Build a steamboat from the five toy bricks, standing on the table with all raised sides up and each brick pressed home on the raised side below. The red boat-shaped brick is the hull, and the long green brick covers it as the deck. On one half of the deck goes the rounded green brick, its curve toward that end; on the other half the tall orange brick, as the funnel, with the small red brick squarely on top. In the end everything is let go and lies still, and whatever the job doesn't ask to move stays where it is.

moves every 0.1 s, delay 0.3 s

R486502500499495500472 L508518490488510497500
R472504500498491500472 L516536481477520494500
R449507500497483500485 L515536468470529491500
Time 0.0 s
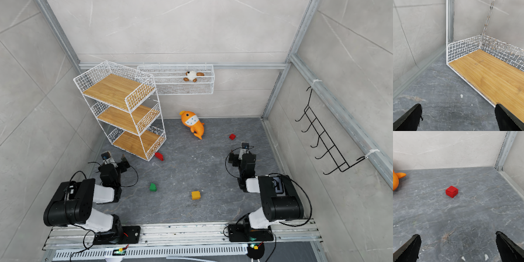C549 R564701383508535593600500492089 L389700371464526589592494539088

R431509501495477500500 L514534458467533489500
R422510501494474500500 L510524457467534491500
R420507503495473499500 L511516460469535492500
R420506503495474499500 L511515460469535495500
R421508502495474498500 L510514458469535496500
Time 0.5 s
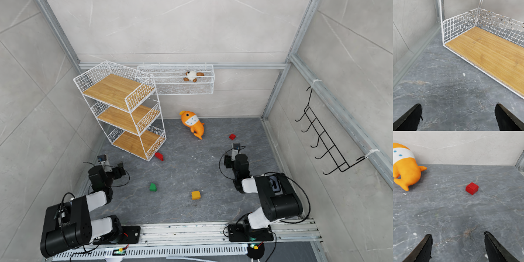C549 R546704383489539591599500512061 L386705361484550585598495521088

R421509501494475497500 L508513457468535498500
R421510500494476497500 L505512457467534500500
R421510499494477497500 L502510457468533502500
R421511498494478496500 L500508456468532504500
R423512497493479496500 L495508455467531507500
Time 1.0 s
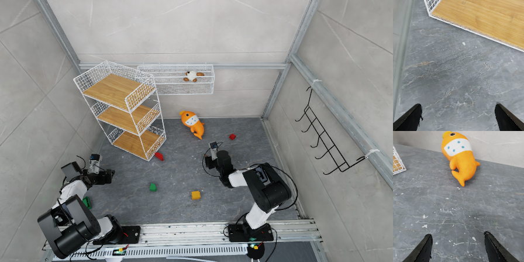C549 R514706384461545581590500543061 L380706351508578562599497490088

R423513497493479495500 L491507455466530510500
R424514496494480495500 L487506456467529513500
R424516495494481495500 L485506456467528515500
R424516495494483495500 L483505456468527517500
R423515496495484495500 L482504458468527519500
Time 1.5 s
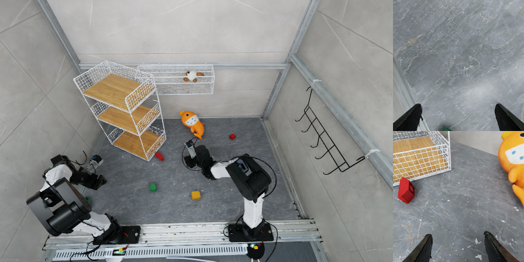C549 R483709385443550565575500566061 L373708341512595528591501458088

R435510498497487497500 L480502459469525521500
R447507498499489498500 L477501460471524523500
R471507497498493498500 L478502459472522524500
R486507497498496498500 L480503456473521524500
R495507496498497498500 L488502460480516519500
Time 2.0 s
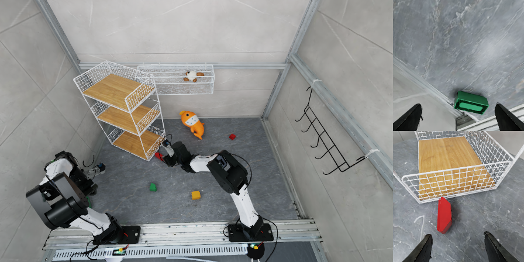C549 R454711385433553553562500578061 L364709330488599494573505432088

R496506497499498499500 L493500467486511513500
R495504497 L497498479491507508500
R495504497 L499498487493504504500
R495504497 L500498491495502501500
R496502498 L502498492496502500500
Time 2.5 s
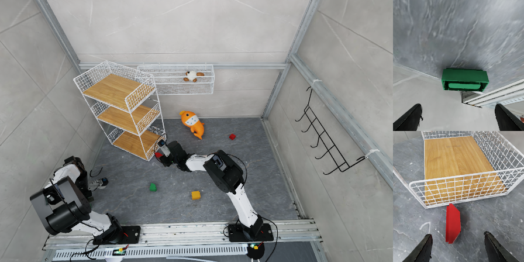C549 R452712385433554551561500579061 L361712317466591478559502419088

R497500498 L504498492496502499500
R498498500 L505499491496501499500
L505499492496501499500
L505499493497501498500
L504499495
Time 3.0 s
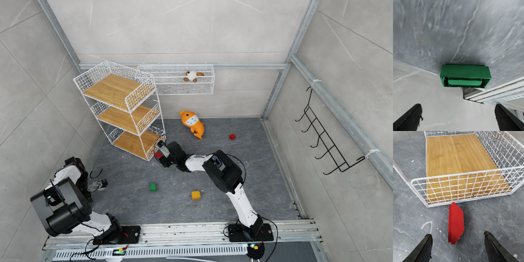C549 R450713384433554550559500580061 L360712317463590477558503418088

L502500497
L501500499
hold
hold
hold
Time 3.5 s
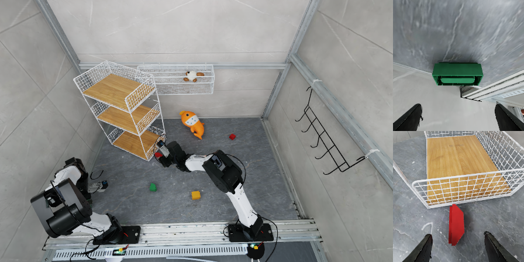C549 R450712384432554550559500580061 L361712315464590475557500418088

R496504502499499499500
R492507503499498499500
R484511509500497499500
R478514512500496500500
R480520511500497500500
R486524507500498501500
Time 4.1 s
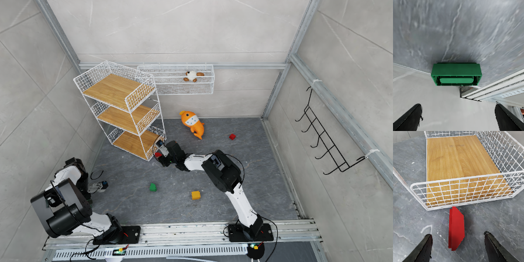C549 R448714386432554549558500581061 L361712315464590475557499418088

R495526501500499500488
R499523500500499500488
R498510501501499501493
R498502501
hold
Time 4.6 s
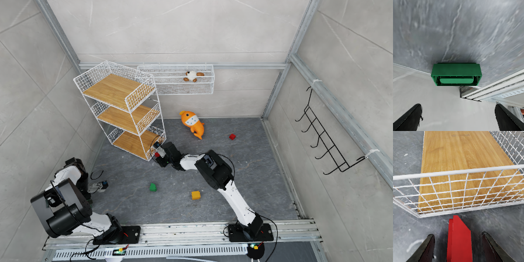C549 R443724388432556547556500583049 L361712315465590475557499418088

hold
hold
R500502500
hold
hold
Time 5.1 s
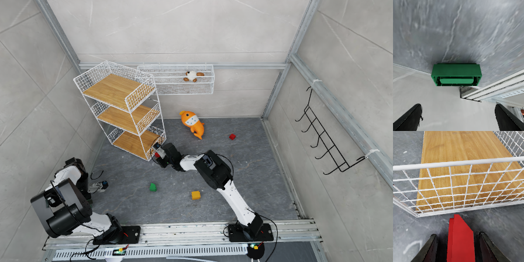C549 R443724389431555547556500583049 L361712315465590475557499418088

R501502500
R501502500
R501502500
R502502500
R502502499
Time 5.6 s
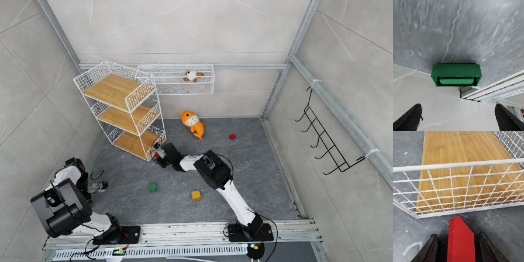C549 R442724389430554547556500583049 L361712315465590475557499418088

R502502500
R502502499
R501502499
R502502500
R502502500
R501502499
R501502499
R501502499
R501502500
R501502500
R501502500
R501502499
R502500499499500499460
R503497498499500499460
R504497498499501499472
R504497499500501499478
R504496499499501499478
R504496499499501499478
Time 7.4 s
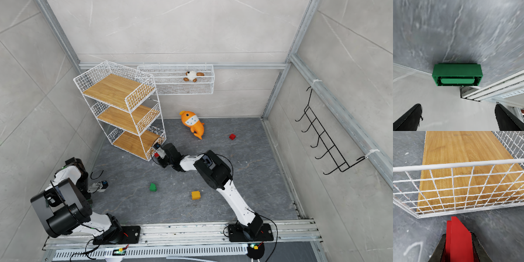C549 R442724389430554547555500583024 L361712316465590475557500418088

R505486499498501498490
R505476499498502497490
R518461494499505499490
R529445492502509502490
R543442488506512506490
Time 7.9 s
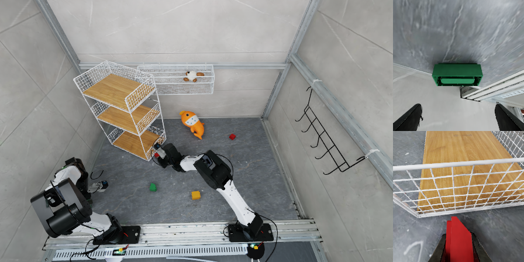C549 R443724388431555546555500583024 L361712316465590475557500418088

R546442490509515510490
R546462489509515510490
R544481492508515509490
R529499499506511507490
R514508505505507505490
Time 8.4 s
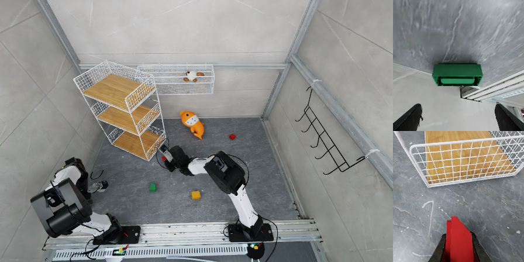C549 R461718376437559550562500578024 L361712316465590475557500418088

R499495513506505507490
R494492515506504507490
R497493512504504505490
R498494511503504504490
R499495510503504504490
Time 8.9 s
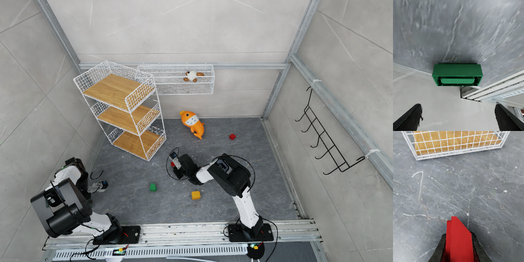C549 R469724373439558554566499575024 L361712316465590475557500418088

R500495509503504503490
R500496509502504503490
R501496508502504503490
R501496508502504503490
R501496508501504502490
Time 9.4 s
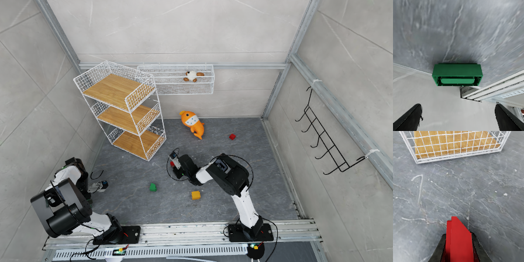C549 R468724373439557555566499575024 L361712316465590475557500418088

R501495508501504502490
R501496507501503502490
R500496507501502501490
R499496506
R498496504
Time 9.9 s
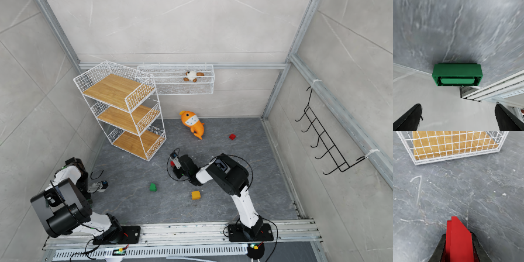C549 R468724374439556556568500573024 L361712316465590475557500418088

R498496503
R498496502
R498496501
R497496500
R498497500
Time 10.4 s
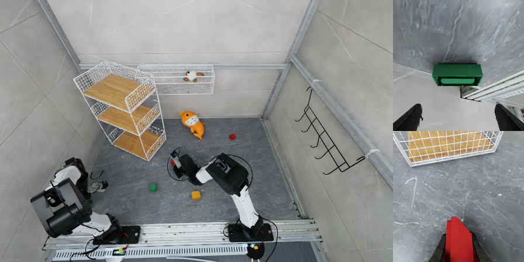C549 R469724375440555558569500572024 L361712316465590475557500418088

R498498499
R499498499
R499498499
R499498499
R499498499
R499498499
R499498499
R499498499
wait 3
R500498500501500501528 L499504502501499501500
R500498500501500501528 L497508504502499502500
R500499500501500501523 L496515505502498502500
L496521503502497502500
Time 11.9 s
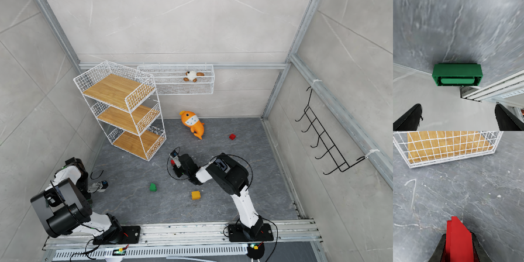C549 R469724376440555558569500572027 L361712316465590475557500418088

R502496498499500499500 L499527499
R504494496497500498500 L501528497500498501500
R503484492494499499500 L503523496499499500500
R501475489491499501500 L503518495498499499500
R506462478479498509528 L503511495
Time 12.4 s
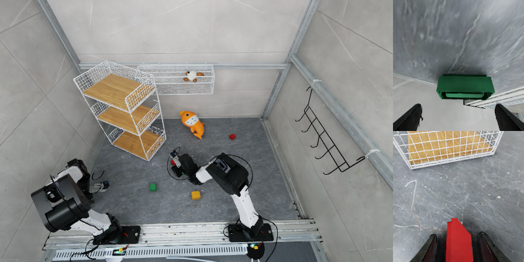C549 R469723376440556558569500572050 L360719317464590476558501418088

R513454468468497517528 L503508495
R523455461462497522515 L503505495
R530463456460496524500 L503505494
R533481448458494522500 L504505494
R532489445456491521500 L504505494
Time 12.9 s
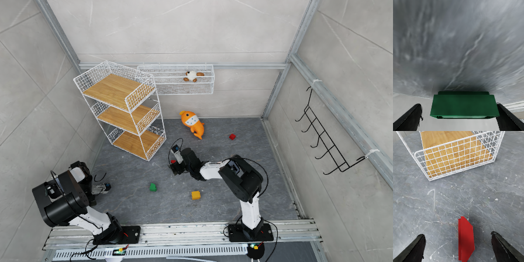C549 R472704371431555547566522571078 L360722317465590475558500418088

R531486446457490521500 L503504495
R531479447459489523500 L501502497
R533475448462489523500
R535475447463489523500
R531481458471492518500
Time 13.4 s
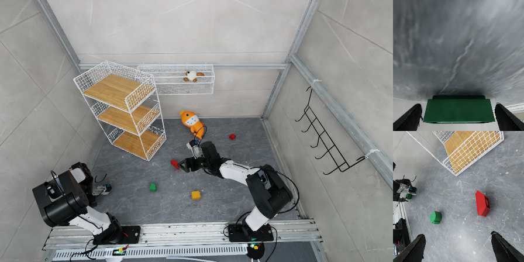C549 R487693358415548521551567554078 L361723316465590474558499419088

R526486468479495513500
R514494477485496508500
R507499483489496504500
R502503487491496502500
R501504490493497501500
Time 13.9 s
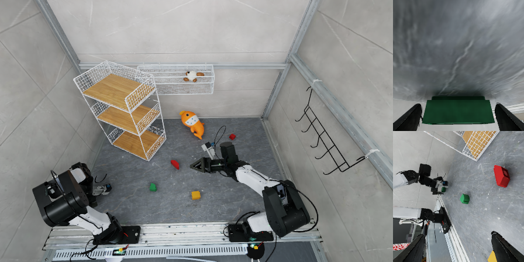C549 R499684348406533508533588535078 L361723316465590474558499419088

R501503492494498501500
R501503493495498501500
R501503494495499501500
R501503496496499500500
R501503497
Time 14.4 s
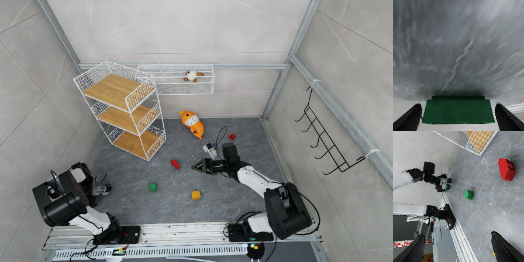C549 R499684346405531504531590532078 L361723316465590474558499419088

hold
hold
hold
hold
R492502502 L500497500500500500460
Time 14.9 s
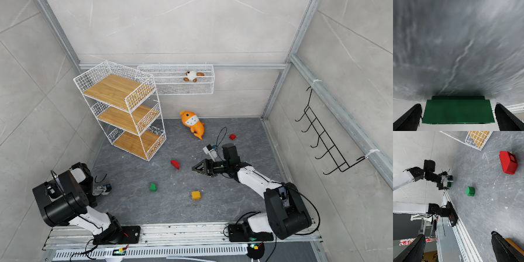C549 R500685345405531502530591528078 L361723316465590474558499419088

R484505502 L500495499500500500460
R481506503 L500495500500500500460
R481507503 L500495500500500500460
R488505506502503500500 L500495501501500501460
R493503507503503500500 L499494501501500501460
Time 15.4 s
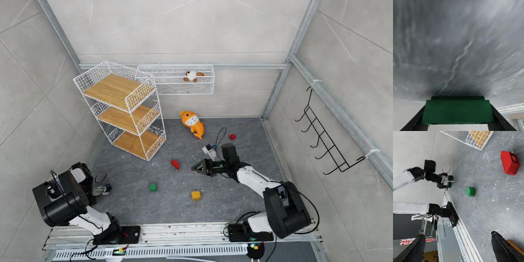C549 R497685344405531500529591528078 L361723316465590473558498419065

R496502506502503499500 L507482496500499496490
R497502505502502499500 L514470492498499492490
R497502504 L537460502507501484490
R497502504 L559457513516503478490
R497502503 L577467519522509472490
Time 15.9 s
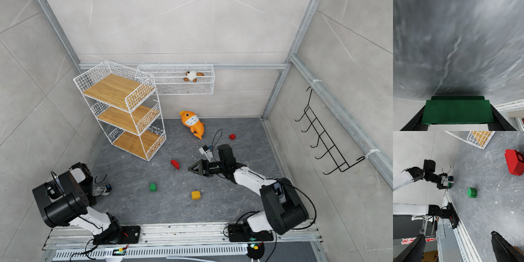C549 R495686345405530501529591528078 L362720314467590472558496419065

R498501502 L586477523523515469490
L586485522522520467490
L585489520520523466490
L583490517518525465490
L581488518517527465490
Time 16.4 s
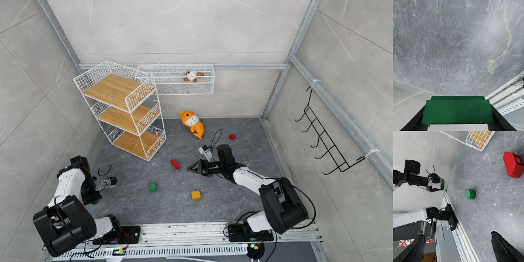C549 R494687346405531503530591529078 L384706322487599500547506412065

L580486519517526464490
L579484520517526463490
L579482521516523462490
L578479524516521461490
L579477528515518460490
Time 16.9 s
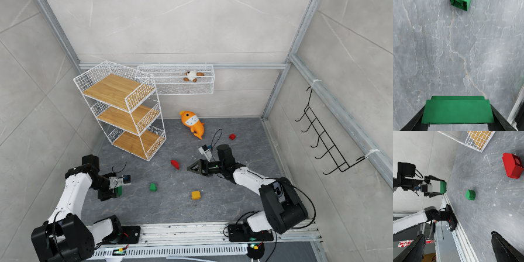C549 R494687346405531503531591529078 L411703328527595517521511403065

L580475531515515458490
L583470535515511456490
L584464538515509455490
L588455537517507453490
L590446536518507452490
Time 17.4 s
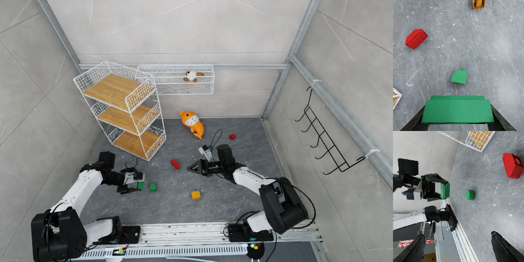C549 R494687346405531503531591529078 L439699336567572517504520402065

L589446526516507453490
L592446519515507453490
L586469508509509463490
L581489497503511471490
L564490493503509477490
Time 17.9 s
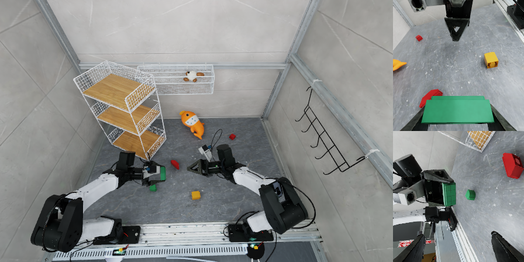C549 R494687346405531503531591529078 L466693346590538520509528404065

L543486495504506482490
L521477502508502486490
L506470508511499489490
L502476507509499492490
L501483504507500494490
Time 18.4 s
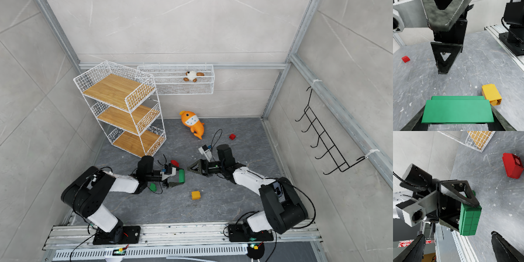C549 R494687346405531503531591529078 L486696343597522509504521402065

L501486503506500495490
L501489502506500496490
L501492501504501498490
L500496500
hold
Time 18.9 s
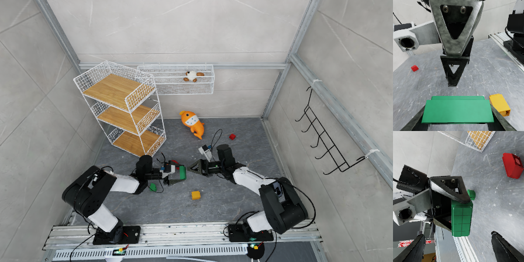C549 R494687346405531503531591529078 L486692345598515512507527404065

hold
hold
hold
hold
hold
R496497503502502502500
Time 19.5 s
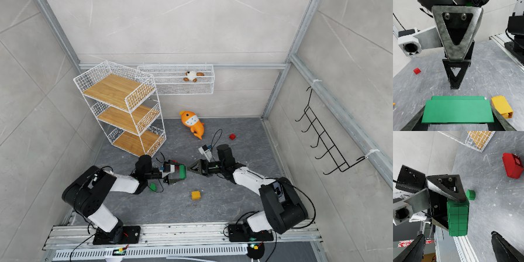C549 R494687346405531503531591529078 L486691345598514512507528404065

R492494506504503505500
R488496505505504507500
R486501504505505507500
R485506503503505505500
R484507504502504503500
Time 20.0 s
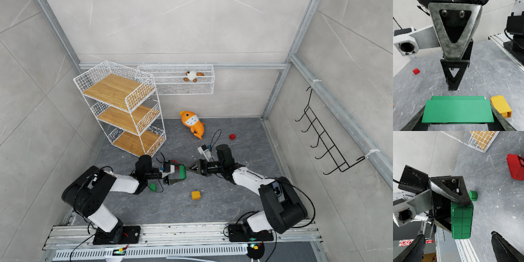C549 R492686345404528503527591531078 L486691345598515511507528404065

R484505506502502502500
R484505505502501501500
R487503506502501500479
R488499507503502501479
R492494510504503501488
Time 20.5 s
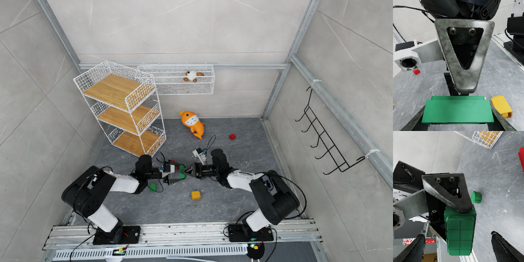C549 R485691343403526501525592529078 L486691345598515511507528404065

R495493510504503502500
R498493510504503501500
R498494510503503501500
R499494509503503501500
R499495509503503501500
